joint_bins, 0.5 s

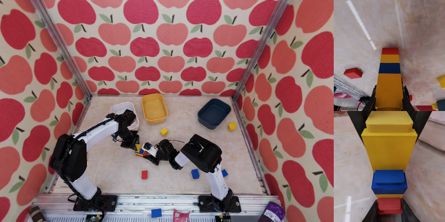R joints 48 119 41 49 -23 -13, 255 81 15, 23 86 -46, 97 -26 0, 31. L joints -23 99 71 -59 20 -99, 268 128 90, -10 -33 -94, 97 -26 -1, 31. Camera -115 -41 894, 63 0 -78, 0 -100 1

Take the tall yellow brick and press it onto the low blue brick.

128 126 127 128 128 129 184 128 128 129 126 128 130 152
